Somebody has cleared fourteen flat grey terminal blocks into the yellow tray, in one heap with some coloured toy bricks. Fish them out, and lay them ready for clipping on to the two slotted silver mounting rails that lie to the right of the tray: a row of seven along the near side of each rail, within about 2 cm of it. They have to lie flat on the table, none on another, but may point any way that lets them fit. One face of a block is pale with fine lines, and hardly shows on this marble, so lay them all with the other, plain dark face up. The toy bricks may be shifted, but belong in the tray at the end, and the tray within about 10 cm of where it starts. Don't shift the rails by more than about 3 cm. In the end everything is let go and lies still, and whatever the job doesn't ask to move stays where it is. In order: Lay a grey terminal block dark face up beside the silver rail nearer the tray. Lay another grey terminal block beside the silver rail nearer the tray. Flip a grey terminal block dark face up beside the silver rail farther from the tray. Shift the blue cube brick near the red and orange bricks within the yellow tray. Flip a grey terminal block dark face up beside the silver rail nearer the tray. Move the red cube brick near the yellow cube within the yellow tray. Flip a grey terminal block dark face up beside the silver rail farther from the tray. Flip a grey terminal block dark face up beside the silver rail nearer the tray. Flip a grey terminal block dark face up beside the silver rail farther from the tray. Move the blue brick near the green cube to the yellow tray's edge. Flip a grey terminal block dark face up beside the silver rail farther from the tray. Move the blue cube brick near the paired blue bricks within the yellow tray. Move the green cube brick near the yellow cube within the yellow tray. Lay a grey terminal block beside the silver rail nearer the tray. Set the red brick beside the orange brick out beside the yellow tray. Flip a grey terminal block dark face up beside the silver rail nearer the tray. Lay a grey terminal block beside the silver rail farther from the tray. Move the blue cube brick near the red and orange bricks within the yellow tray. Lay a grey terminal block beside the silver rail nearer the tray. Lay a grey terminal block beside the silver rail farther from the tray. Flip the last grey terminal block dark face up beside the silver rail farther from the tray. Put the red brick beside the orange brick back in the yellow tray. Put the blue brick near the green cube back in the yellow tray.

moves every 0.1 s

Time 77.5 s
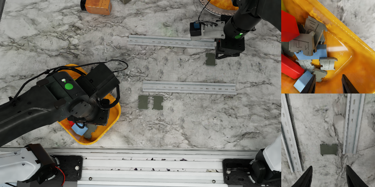C572 R550659337482598502510500599055 L459665287500600505599501490043

L500516502
L500514503
L500510504
L500509504
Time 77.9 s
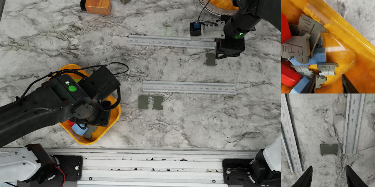C572 R550659337482598502510500599055 L460669287500600505599500489043

L499510503
L499512502
L498511502
L499507502
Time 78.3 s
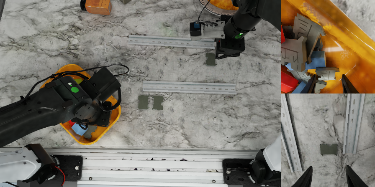C572 R550659337482598502510500599055 L460671287500600505599500489043

L499504502
L499503502
L498503501
L498503501
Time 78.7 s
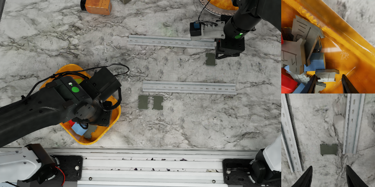C572 R550659337482598502510500599055 L460672288500600505599500489043

L498502500
L498501500
hold
hold
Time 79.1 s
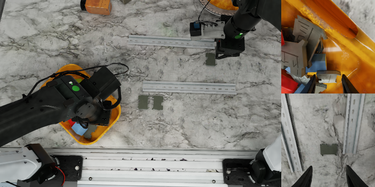C572 R550659337482598502510500599055 L459672288500600505600500490043

hold
hold
R494495498499503503514 L500500499499500501478
R489490496498506506514 L500500499499500501478
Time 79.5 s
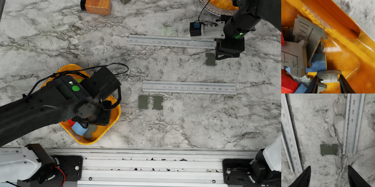C572 R549659337481598501511501599064 L459672288500600504600501490035

R483485494497511511508 L502491502500500500487
R481481492496515515500 L504480504500500500488
R478477492495518518500 L508473508505506497488
R477475491495519519500 L511469511510511493490
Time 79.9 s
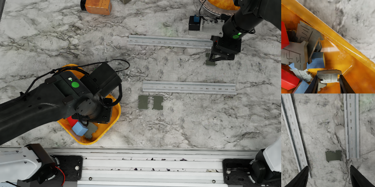C572 R544655335469595501523507597068 L461668289501600506599499488035

R477475491494519520500 L510470511514516491490
R478476491493519521500 L511469512516519490490
R478476494493519522500 L513471514517520490490
R477475496493519523500 L514473515517521490490
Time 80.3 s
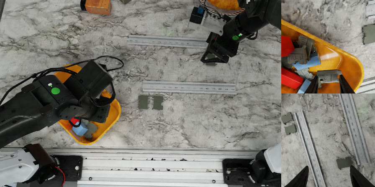C572 R538650331452588500537520591068 L463660292513598517596492472035

R476474496493518523500 L516474517518521490490
R476473497493517523500 L517474518519521489490
R476472497492516524500 L518474518519521488490
R477472498492516524500 L520473519519521487490
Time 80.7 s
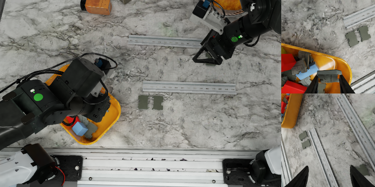C572 R532645328436577501546537581068 L466654296527592528588489453035

R477472499492515524500 L522472520519522487490
R477471499491514525500 L523471520520523487490
R477470500491514525500 L524471520520523486490
R476469500491513525500 L525470520521523485490
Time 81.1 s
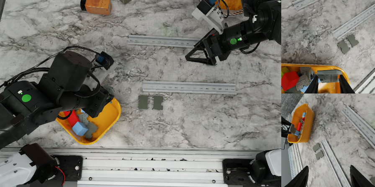C572 R526641326422562504547556568068 L470648300542584534576488436035

R476469499491512525500 L527468520521523485490
R476467500492511525500 L528467520522524485490
R475466500492509526500 L528465520523524484490
R474465500491508526500 L528466520523524484490
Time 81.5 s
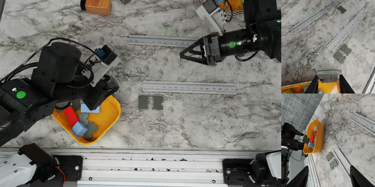C572 R521636324411545509542573553068 L475642306558573537561491421035

R474464500492507525500 L528466519522524484490
R475463500492507525500 L528466518523525484490
R475461501493506524500 L528464517523525484490
R475459502494505523500 L527461517524525483490
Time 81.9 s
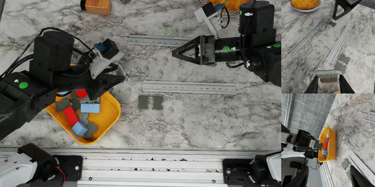C572 R515633322404527511530588537068 L480638311572561533544496410035

R475458503495504522500 L527460516524525483490
R476457502496504522500 L527456517525525483490
R476460502497504520500 L526454516526523483490
R477464503497504518500 L524453514525521484490
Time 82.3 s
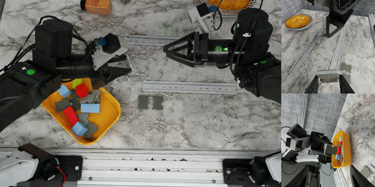C572 R508626320401512511514595527068 L486634315584548525526504404035

R479470506498505515500 L520457511522518485490
R485476507500505512500 L516462508518514488490
R492481507502505509500 L513466507517512489490
R496484507504505506500 L512468506515511490490
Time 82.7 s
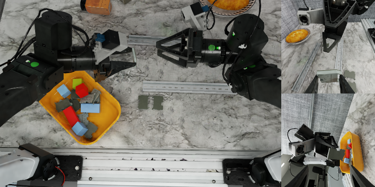C572 R504622320401504512506597521068 L489629317590538519516512402035

R498487507505504504500 L511470507515511491490
R498490506505504503500 L511470508514510491490
R498490505505503503500 L510471507514510491490
R498490505505503503500 L509472506514509492490
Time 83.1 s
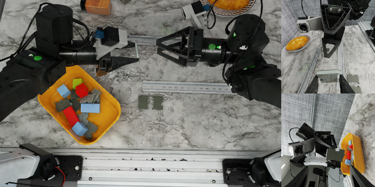C572 R504621321401502514505597522068 L491627319593533515510517402035

R498492504505502503500 L508475504512508493490
R498494503504502502500 L506476503510506494490
R499497502 L505479502509504495490
R500498501 L504480502508503495490
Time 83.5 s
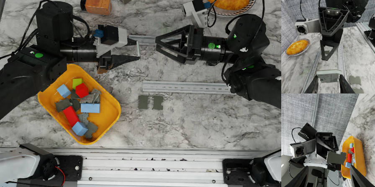C572 R503620322401500516504597525068 L492625320594530513507520402035

L504481503508503496490
L504482502507503496490
L503484502506502497490
L502490501504502498490
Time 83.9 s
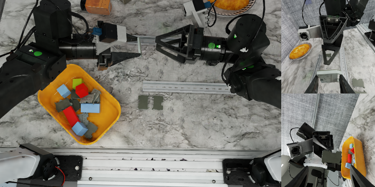C572 R503619322401500516504597526068 L493622320596527512506525403035

L501495500
L500498500
hold
hold
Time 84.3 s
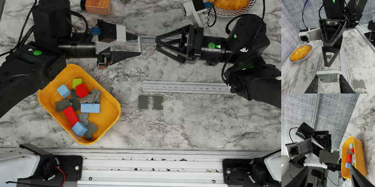C572 R503619322401500516504597526068 L493621320596526512505526404035

hold
R491501499496498499500
R485502499493496499500
R480502500491496499500
R484499503493497500500
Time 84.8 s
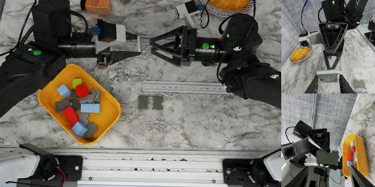C572 R500621321401501512504598520068 L493620320596526512505527404035

R487498503495499500500
R489497503497500500500
R488496503
R488496503498500500500
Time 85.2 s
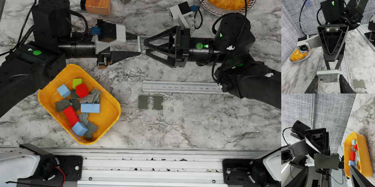C572 R496621321401502511504598517068 L493621320596526512505526404035

R490496504
R490497504
R490497504
R491497504
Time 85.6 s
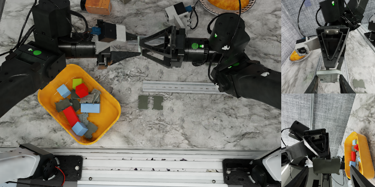C572 R494622321401502510504599516068 L493621320596526512505526404035

R493496504
R496495504
R497495504
R497495504
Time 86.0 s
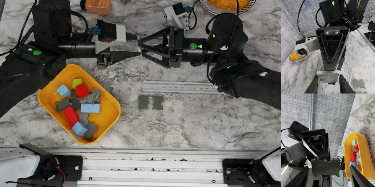C572 R493622321401503511504599516068 L493621320596526512505526404035

R497495504500500501468
R497496503500500501468
R498498501500500500482
R499499501500500500491
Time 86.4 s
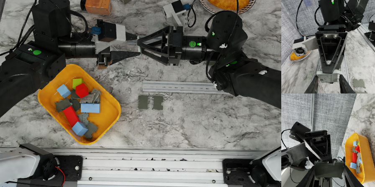C572 R493621322401502511504599516046 L492621320596526512505526403035

R499499501500500500491
R499499500500500500491
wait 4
L501499500501500499516
L500499500501500499516
L500499500501500499513
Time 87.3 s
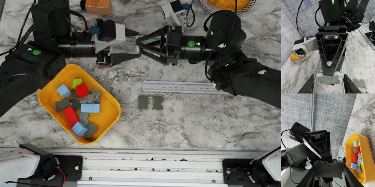C572 R492620322401502511504599516046 L492620321596525512505527404049

R502501500
R503501500 L500502499
R502501500 L500503498
R512504499 L491506497
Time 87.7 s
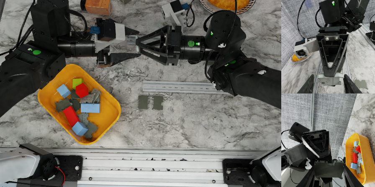C572 R492620322401502511504599516046 L493620321596525513505528404050

R522507498 L482509495
R530513494507498494490 L473514493495498507500
R534515489513496489490 L468515491492497513500
R533514483518493485490 L467517487490497518500
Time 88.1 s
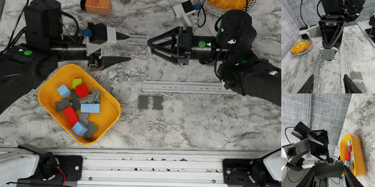C572 R500623322401508513510597521046 L485624321594532514507523403050

R532519480519492483490 L466519487488496520500
R531527480517491481490 L464524486487495523500
R531529481516490481490 L463528484485495524500
R531527480516489481490 L463527483485495525490
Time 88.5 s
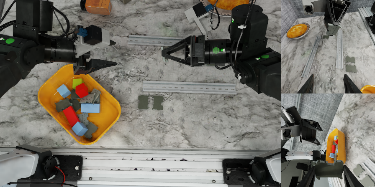C572 R509629319404524511526589537046 L476629319585551515509515402048

R532525478516488481490 L462528483485495525490
R532524476516487480490 L462530483484495525494
R532524476516487480490 L461531483483495525500
R533524476516487479490 L461529483483495525500
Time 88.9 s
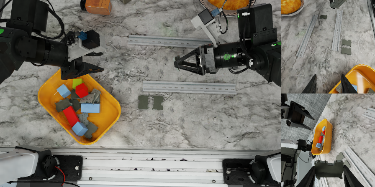C572 R518636316409541507538575553046 L466636317570570513512506401041

R534524476516486479490 L460527483484495525500
R535523477515486478490 L460525483484495525500
R535522478515485478490 L460525483484494525500
R534521479514484478490 L460524483484494525500
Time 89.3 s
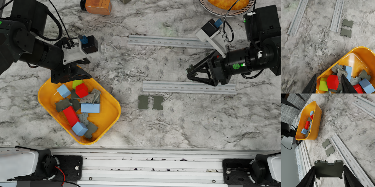C572 R527643312420560505546557568046 L456644315552585507518497402041

R534520479513484479490 L459523483484494524500
R534520480512484479490 L458522483483494524500
R535519480512483479490 L458521483483494524500
R535520480511483479490 L469513485479473519500
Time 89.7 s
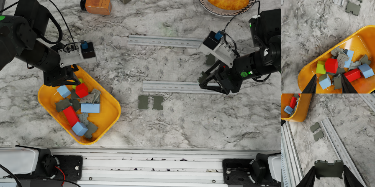C572 R536649309434575504545536582046 L445651313532595499526490404041

R535521480510482479490 L480506487477452513500
R535523478508482479490 L488500489476434509500
R535525476507482479490 L492498491475425507500
R536526474505481479490 L494497491474420506500
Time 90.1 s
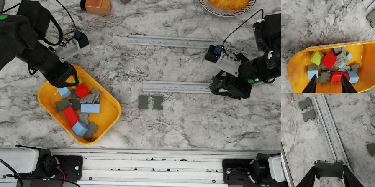C572 R546655306450587505537516592046 L443652312526597497574478436041

R536526475505481480490 L495497491474418506500
R536525476504480480490 L495497492474417505500
R534525476503480481490 L495497492475419505500
R525518481501485486490 L495497492480439505500
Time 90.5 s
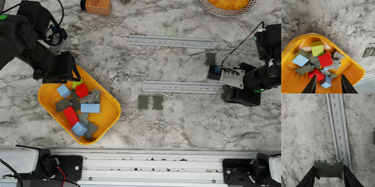C572 R555662302468595504522504598046 L443652311526597496596475509041

R521517483501486489490 L495501493486461504500
R518516485501488491490 L495505492490478503500
R517517484500489491490 L495508492493488502500
R515515484499491493490 L495510492494494502500
